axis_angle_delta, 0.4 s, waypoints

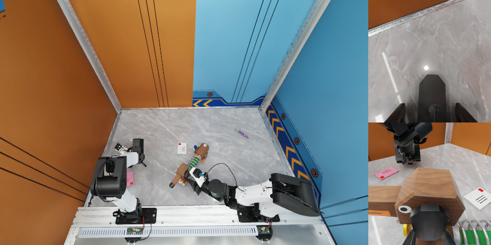R 159 40 114, 57 78 -25, 81 -59 -1, 31. L 313 421 18, 32 64 -70, 89 -45 -1, 57. Camera -113 53 892, 63 0 -78, -1 -100 -2

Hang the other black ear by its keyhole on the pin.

right position: 0.0 0.0 0.0; rotation: 0.16 0.21 0.97 0.1; gripper: 0.0
left position: 0.1 -0.2 -0.3; rotation: -0.70 -0.09 -0.71 1.4; gripper: 5.7
